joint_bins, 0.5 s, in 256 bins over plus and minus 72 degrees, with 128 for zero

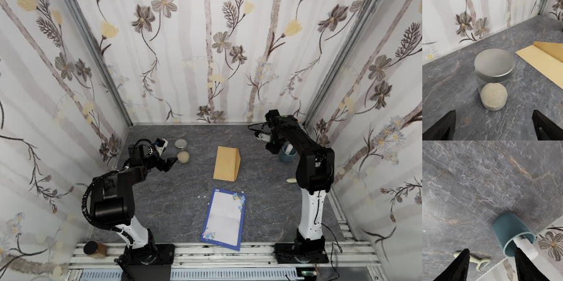R joints 8 124 110 -67 16 -46, 459 -284 120, 18 -26 -95, 76 -58 30, 48. L joints 12 96 45 16 45 26, 418 263 127, 68 -59 -42, -66 -76 0, 85. Camera -132 57 900, 64 0 -77, -1 -100 0

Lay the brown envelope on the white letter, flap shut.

134 131 134 125 95 197 144 128 128 128 128 128 128 255
